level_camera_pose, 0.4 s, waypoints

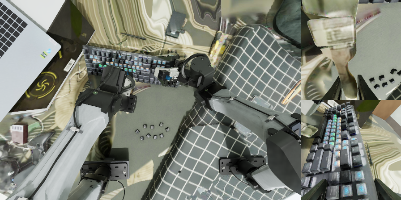R 42 522 129, -82 41 41, 21 -45 87, 75. L -82 534 -24, 20 98 -6, 96 -21 -19, 26. Camera 605, 1 100 -3, 100 -1 0
R511631282418541541521455587075 L480634244520598494596479481026

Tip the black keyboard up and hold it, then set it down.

R511634286417546532522474594062 L476634234501598481599497488000
